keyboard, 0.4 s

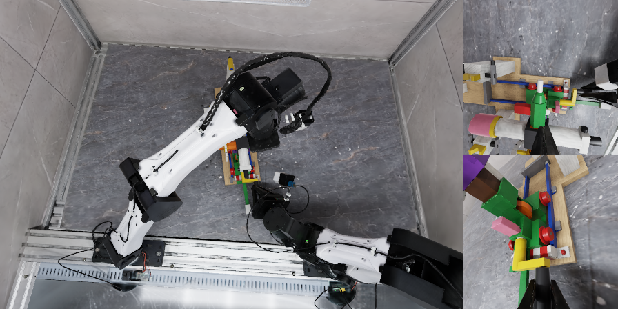R 88 779 171, -41 48 77, 83 56 9, 15. L 88 604 267, 21 97 15, 19 11 -97, 0. Camera 829, 1 94 34, 100 -1 0

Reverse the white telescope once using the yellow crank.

R> x2 L> d9 f4 s6 e2
